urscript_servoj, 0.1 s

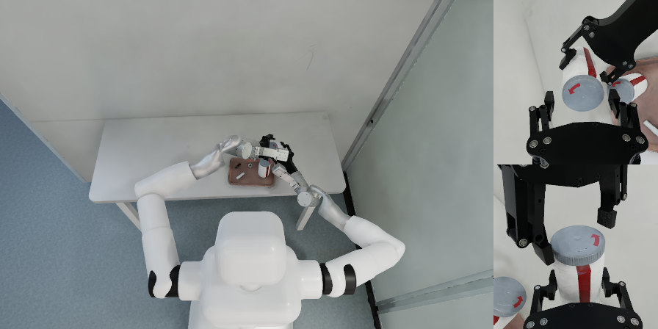R joints 42 55 -69 -102 18 2 -27, 568 -138 185, 91 41 4, 27 -67 69, 52. L joints -86 19 78 -86 -9 37 -49, 542 -98 238, 47 -54 -70, -74 19 -64, 66. Camera -147 31 1257, 51 -3 -86, -1 -100 2
servoj([0.7265, 0.9516, -1.2060, -1.7850, 0.3149, 0.0417, -0.4749]) # right
rq_move(57) # right
servoj([-1.4990, 0.3345, 1.3694, -1.4950, -0.1530, 0.6386, -0.8565]) # left
rq_move(4) # left

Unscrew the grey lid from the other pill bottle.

rq_move(209) # right
servoj([-1.4944, 0.3275, 1.3717, -1.4876, -0.1508, 0.6367, -0.8514]) # left
rq_move(153) # left
